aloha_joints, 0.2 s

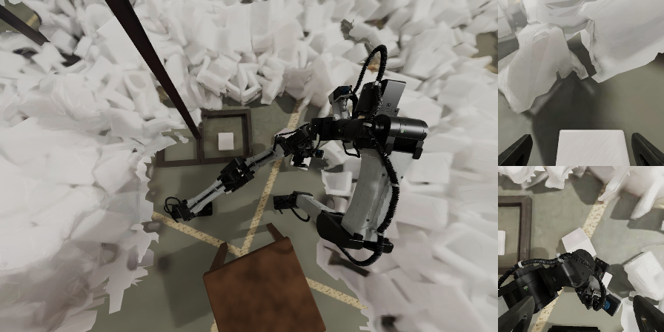R joints -12 76 98 -84 -7 -10, 272 -297 320, 47 2 -88, 1 -100 -2, 94. L joints -61 157 135 -22 41 38, 214 -370 63, -33 -79 -52, -90 42 -7, 94. Camera 74 -6 772, 17 -5 -98, -8 -100 4
[-1.070, 2.733, 2.356, -0.391, 0.724, 0.655, 1.00, -0.208, 1.334, 1.709, -1.472, -0.117, -0.180, 1.00]

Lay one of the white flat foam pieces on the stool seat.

[-1.076, 2.744, 2.363, -0.382, 0.747, 0.646, 1.00, -0.208, 1.334, 1.709, -1.472, -0.117, -0.180, 1.00]
